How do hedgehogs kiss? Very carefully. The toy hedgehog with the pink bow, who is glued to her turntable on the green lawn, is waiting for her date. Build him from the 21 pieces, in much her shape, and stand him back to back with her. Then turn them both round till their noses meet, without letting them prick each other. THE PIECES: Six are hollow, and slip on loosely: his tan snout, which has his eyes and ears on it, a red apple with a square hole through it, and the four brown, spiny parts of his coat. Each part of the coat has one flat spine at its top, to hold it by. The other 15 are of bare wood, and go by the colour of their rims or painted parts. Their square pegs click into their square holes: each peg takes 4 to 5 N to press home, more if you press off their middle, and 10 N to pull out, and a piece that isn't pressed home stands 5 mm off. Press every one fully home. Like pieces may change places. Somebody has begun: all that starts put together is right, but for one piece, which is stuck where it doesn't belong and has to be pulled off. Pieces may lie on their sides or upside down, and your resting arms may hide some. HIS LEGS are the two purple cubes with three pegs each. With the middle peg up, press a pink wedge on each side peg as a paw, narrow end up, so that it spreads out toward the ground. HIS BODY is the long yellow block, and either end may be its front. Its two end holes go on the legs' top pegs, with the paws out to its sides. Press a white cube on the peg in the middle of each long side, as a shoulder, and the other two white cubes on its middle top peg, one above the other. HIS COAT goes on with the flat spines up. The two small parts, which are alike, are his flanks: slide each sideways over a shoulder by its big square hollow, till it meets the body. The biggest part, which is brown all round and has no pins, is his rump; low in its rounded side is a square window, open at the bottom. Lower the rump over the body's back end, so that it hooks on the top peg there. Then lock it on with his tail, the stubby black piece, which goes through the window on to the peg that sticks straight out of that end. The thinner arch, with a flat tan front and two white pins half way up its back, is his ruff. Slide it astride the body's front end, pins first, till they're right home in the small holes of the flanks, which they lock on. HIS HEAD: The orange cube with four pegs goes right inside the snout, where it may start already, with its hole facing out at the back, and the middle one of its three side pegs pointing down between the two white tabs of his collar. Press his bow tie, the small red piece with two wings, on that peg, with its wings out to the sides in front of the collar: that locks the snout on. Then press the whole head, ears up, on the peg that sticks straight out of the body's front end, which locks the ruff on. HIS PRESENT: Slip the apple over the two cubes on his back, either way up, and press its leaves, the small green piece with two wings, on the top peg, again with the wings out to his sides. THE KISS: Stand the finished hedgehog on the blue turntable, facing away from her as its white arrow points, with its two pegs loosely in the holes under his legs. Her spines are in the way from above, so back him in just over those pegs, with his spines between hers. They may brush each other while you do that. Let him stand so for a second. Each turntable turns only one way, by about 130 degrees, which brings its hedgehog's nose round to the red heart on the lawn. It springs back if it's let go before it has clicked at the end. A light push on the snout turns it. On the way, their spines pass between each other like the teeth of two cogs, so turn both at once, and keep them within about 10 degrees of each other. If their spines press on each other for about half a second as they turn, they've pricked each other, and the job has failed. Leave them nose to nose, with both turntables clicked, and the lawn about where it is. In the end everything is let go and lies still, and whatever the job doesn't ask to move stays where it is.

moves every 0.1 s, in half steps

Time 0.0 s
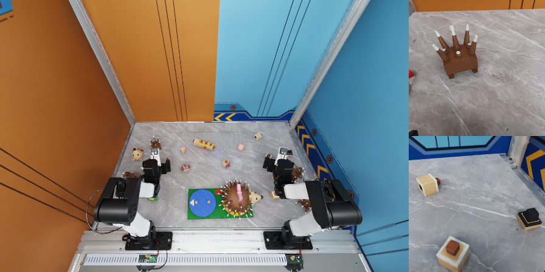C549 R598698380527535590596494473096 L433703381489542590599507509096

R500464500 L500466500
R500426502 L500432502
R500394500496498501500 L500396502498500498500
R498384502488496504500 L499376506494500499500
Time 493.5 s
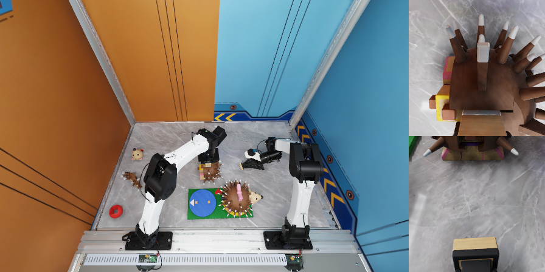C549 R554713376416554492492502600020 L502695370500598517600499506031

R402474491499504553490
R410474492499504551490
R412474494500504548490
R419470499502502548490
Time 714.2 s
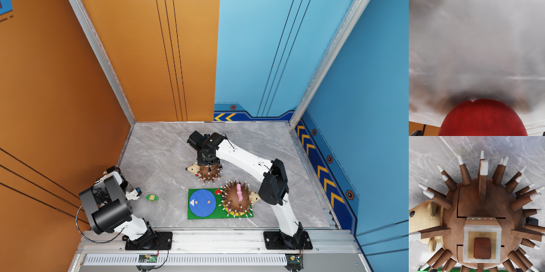C549 R502685366497594534600501506055 L388717313464587467568500426090

L495498497
L495500497
L497500496
L497498496
L495498497
L495498497
L495498497
L495498497
L497498496
L497498496
hold
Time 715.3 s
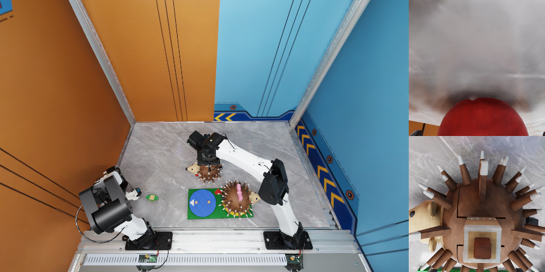C549 R502685366497594534600501506055 L388716312464587466568499426090

hold
L500500498500500500460
L500500498500500500460
L500500498500500500460
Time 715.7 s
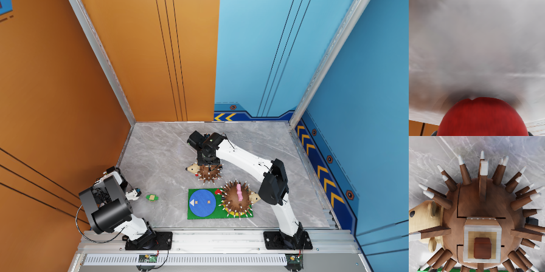C549 R502685366497594534600501506055 L388716312463587466568499427061

L500500500500502500460
L500500500500502500460
L500500500500500500460
R527490492503502504500 L500470500
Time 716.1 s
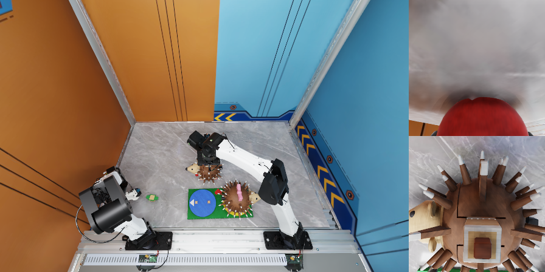C549 R502685366497594534600501506055 L388716312463587466568499426061

R554480485505504507500 L500442500
R568478479507504507500 L500424502
R570472478510504511500 L516420514502512502490
R564478479510504513500 L539430517500522500490
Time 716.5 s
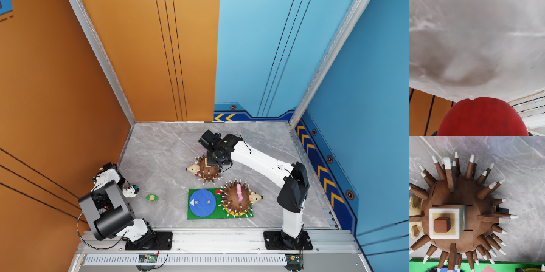C549 R513678363493592538600506502055 L388708313462587467566501425061

R566492477507502509500 L557440519496530499490
R566492477507502509500 L566450525498532498490
R566490477507500509500 L571458531498532498490
R565490475507500509500 L571464531500528498490
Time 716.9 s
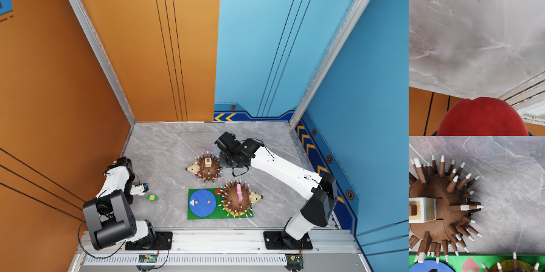C549 R526673359490589544599512499055 L399702318457586473549498413061

R565490475506500511500 L573468533502526500490
R565490473506498511500 L575468534504524499490
R561494472503498510500 L576470536506524499490
R560498470501496508500 L578468536506524497490
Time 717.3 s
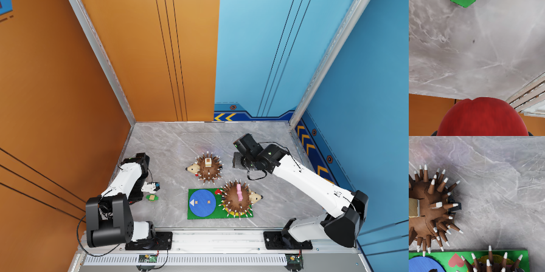C549 R539667355486585551598519496055 L410698325452586481532497405061

R562502467499496508500 L579468534504522497490
R562508465497494508500 L579470532503522495490
R554508468497494506500 L579472532499524496490
R544510470497492506500 L581474529499524496490
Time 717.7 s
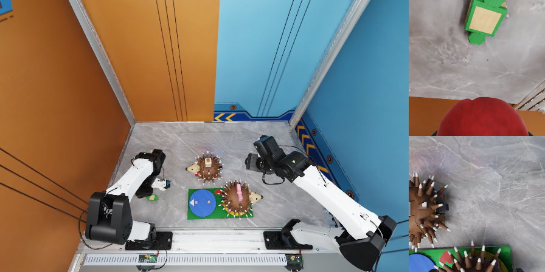C549 R552663351482581556597525494055 L422694331449586492515499401061

R534516471494490503500 L579474530499524496490
R517522479492490501500 L579474530499524494490
R498520486492490501500 L579472530497524496490
R487522494492490499500 L579474530497524496490
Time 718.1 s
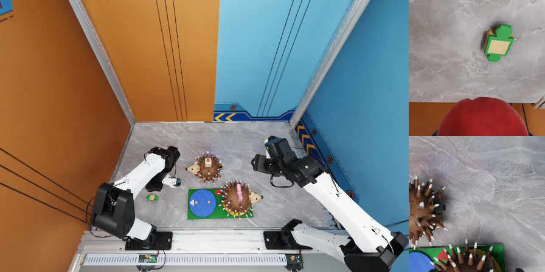C549 R556661349481579558596528494055 L434691338449586501498499400061

R485524494492492499500 L581474529497526496490
R487524496492492499500 L578474528497528496490
R487524496492492499500 L576474528497528496490
R487524496492494499500 L578474528495530497490
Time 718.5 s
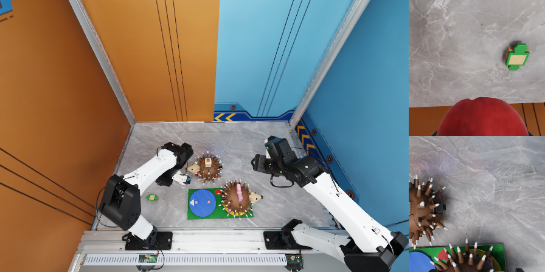C549 R556661349480579558596528495055 L446687344450586509482500402061

R487524496492492499500 L579474530495532497490
R487524496492492499500 L576474528496532499490
R489524495492494499500 L578474528496532499490
R487524496492492499500 L579472530494534499490
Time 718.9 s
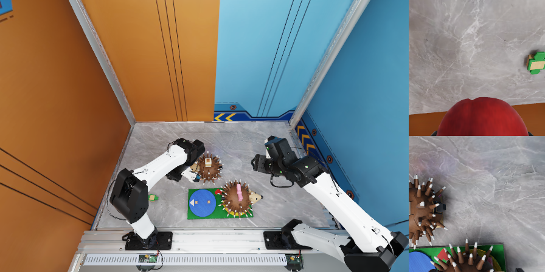C549 R556661349480579558596528495055 L457684350452586516469501405061

R487524496492492499500 L577474530494534501490
R487524496492492499500 L577474530496536501490
R487524496492492499500 L577474530496536503490
R487524496492492499500 L575474530496536503490
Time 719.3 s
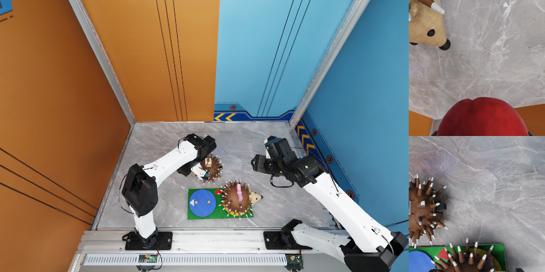C549 R556661349480579557596528495055 L471681357457587525451501413061

R489524495492494499500 L575472532496536503490
R490524497492496499500 L577474532496538503490
R492524497492496497500 L575474530497538505490
R492524497492496499500 L577476530497538505490
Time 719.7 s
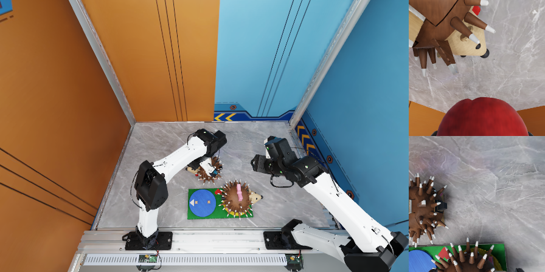C549 R556661349479579557596528496055 L483677363463587532437501423061

R492524497492496499500 L577478532497540505490
R492524497492496497500 L575478530497538505490
R492524497494496497500 L570488525499538504490
R494524499494496497500 L563498518499536504490
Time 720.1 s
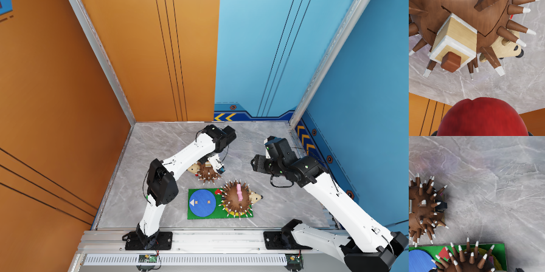C549 R556661349479579557596528496055 L494675369468587538424501435061

R494524499492496497500 L554504513499534504490
R494524499494496497500 L551504515500528500490
R494524499494496497500 L540510511502520498490
R492524497494496497500 L529514506503514495490
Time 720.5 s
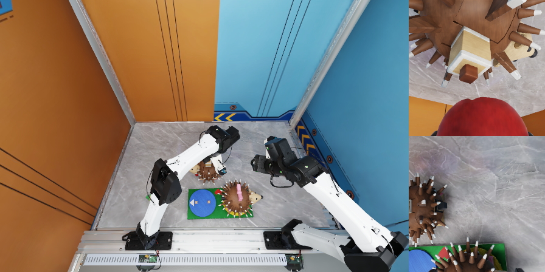C549 R556661349479580557596528496055 L498676370470587540418498443061

R494522499494496497500 L524518501502510498490
R494522499494496499500 L520518497502508498490
R494522499494496497500 L520508499503506494490
R492522499494496497500 L514510500501504496490
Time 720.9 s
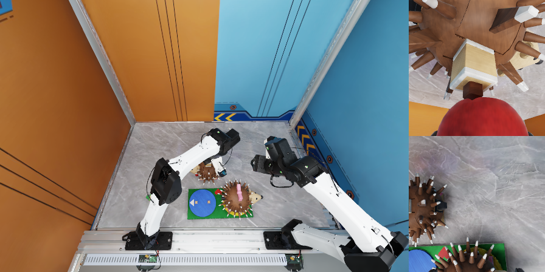C549 R556661349479580557596528496055 L500680371471587540416497446061

R492522497494496499500 L508504501502502498490
R494522499494496499500 L508498501
R494522499494496497500 L510498499
R492522499494496499500 L510498499
R492522497494496499500 L510498497
R492522499494496499500 L510498499
R492522499494496499500 L510498497
R492520499494496499500 L510498497
R492520499494496499500 L510498497
R492520499494496499500 L510498499
R492520499494496499500 L510498497
R492520499494496499500 L508498499
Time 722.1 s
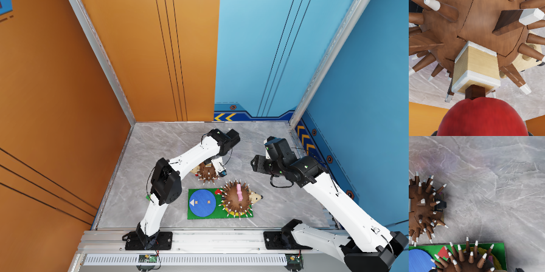C549 R556662349479580556596528496055 L500681371471587540416497446061

R494520499494496499500 L506498499
R494514501 L506498499
R496506501 L506498499
L506498499
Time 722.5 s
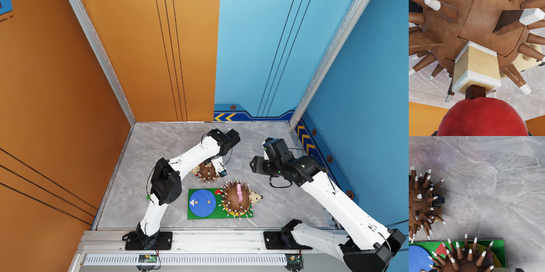C549 R555664348479582554596527496055 L500681371471587540416497446061

L506498497
L506498497
L506498497
L506498497
L506498499
L506502499
L508508499
L508514501
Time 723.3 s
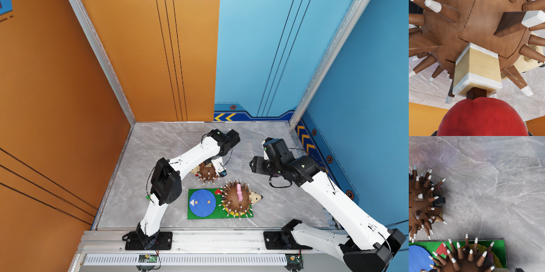C549 R555664348479581554596527497055 L500682371471587540416497446061

L508512501
L510506501
L508504499
L508504499
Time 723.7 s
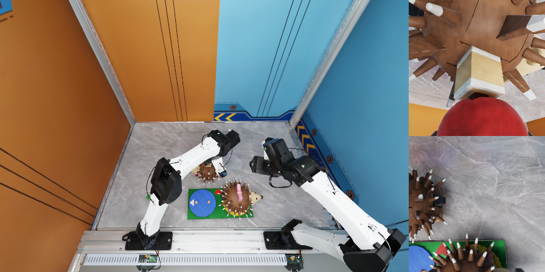C549 R555664348479581554596527497055 L500683372472587541416498446061

L506504499
L506502499
L506502497
L506502497
L506502497
L506502497
L506502497
L506502497
L506502497
L506502497
L508506497
L507512495
L507510495
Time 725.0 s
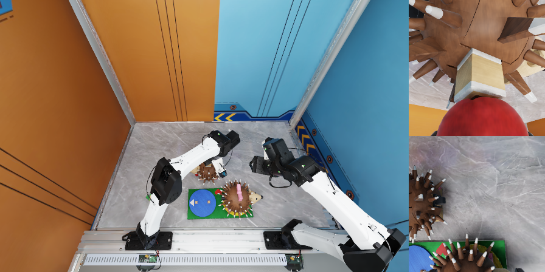C549 R555664348479581554596527497055 L500684371471587540416497446061

L507508495
L510500499
L508500499
L508500497
L508500497
L508500497
L508500497
L508500497
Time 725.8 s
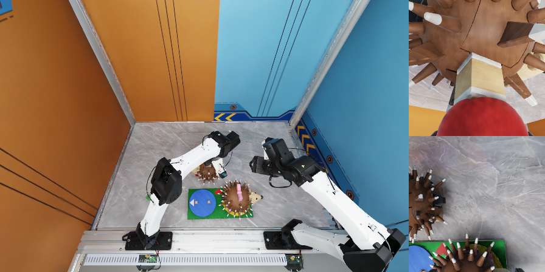C549 R555664348479581554596527497055 L501684371472587540416498446061

L506500497
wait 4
L498500502
L497502505
L495502505
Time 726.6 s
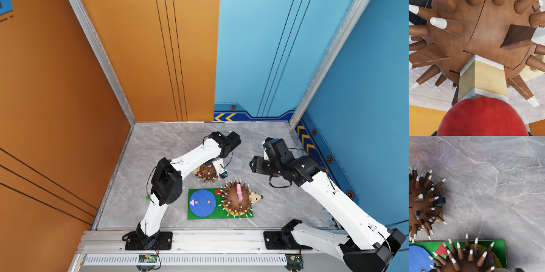C549 R555664348479581554596527497055 L502684371472587541416498447061

L497502505
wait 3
L496500503
L496502503
L496508503
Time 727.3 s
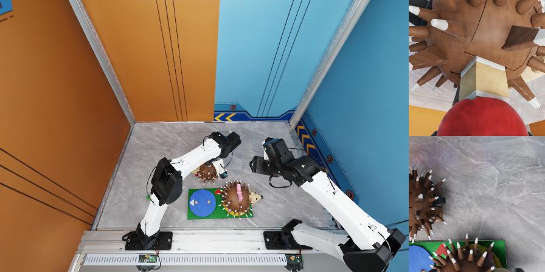C549 R555664348479581554596527497055 L502685371472587541415498447061

L494514503
L494510503
L496504503
hold
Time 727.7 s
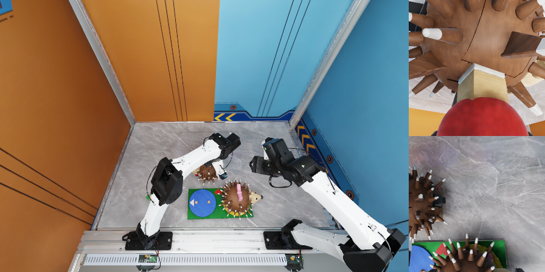C549 R555664348479581554596527497055 L501687371471587541415497447061

L498496502
L498496502
L498496502
L498496502
L498496502
L498496502
L498496500
L498496500
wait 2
L498496500
L498506500502502498490
L500516500
L500512500502502500490
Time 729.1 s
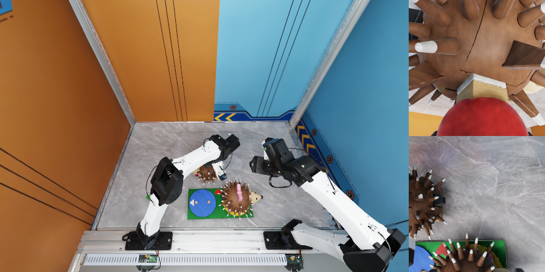C549 R555664348479581554596527497055 L501690371472587541415497447061

L502506502506502499490
L502504502506504499490
L500506500506504499490
L500500502508504499490
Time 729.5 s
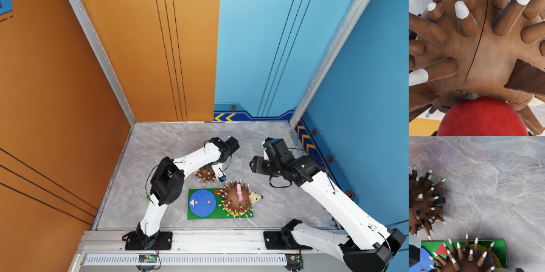C549 R555664348479581554596527497055 L501693371472587541415497448061

L500496502510504499490
L500498502510504499490
L500498500508502501490
L500498500506502503490
